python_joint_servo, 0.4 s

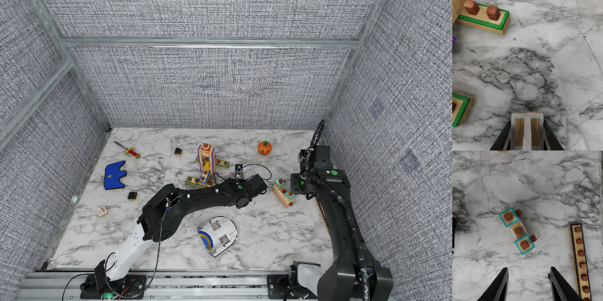R joints -6 68 62 -56 -2 -5, 287 -327 177, 46 -2 -89, -2 -100 1, 44. L joints -59 138 110 -39 -34 -54, 356 -114 24, 63 2 -77, 2 -100 -1, 31. Camera -128 -60 869, 64 -1 -77, 0 -100 1
right.servo_j([-0.104, 1.192, 1.088, -0.975, -0.038, -0.080])
right.gripper.move(0.044)
left.servo_j([-1.031, 2.417, 1.917, -0.688, -0.592, -0.938])
left.gripper.move(0.031)

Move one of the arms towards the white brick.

right.servo_j([-0.108, 1.193, 1.082, -0.960, -0.048, -0.079])
right.gripper.move(0.045)
left.servo_j([-1.042, 2.420, 1.902, -0.685, -0.561, -0.941])
left.gripper.move(0.000)
